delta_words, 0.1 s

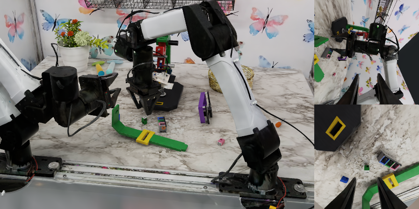R -41 559 999, 0 100 -1, 60 0 -80, 46. L -111 416 871, 53 0 85, -14 -99 9, 35. Camera 617, 0 48 88, 100 0 0

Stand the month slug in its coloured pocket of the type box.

R left 1 down 3 tipaway 0 L right 0 tipaway 0 open 1
